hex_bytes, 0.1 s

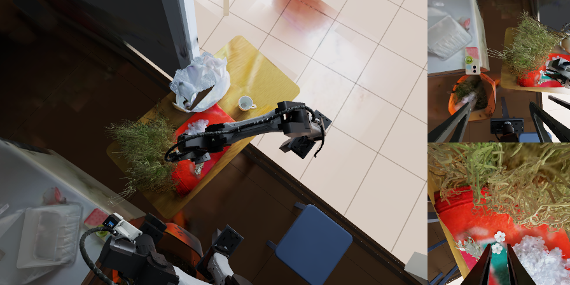R -91 1032 116, -40 90 -18, -37 3 93, 26. L -218 788 -126, -36 89 29, 64 1 77, 93. Camera 1089, 0 99 16, 100 0 0

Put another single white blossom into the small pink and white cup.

7FA80280A800800800B8E800800800800800800000
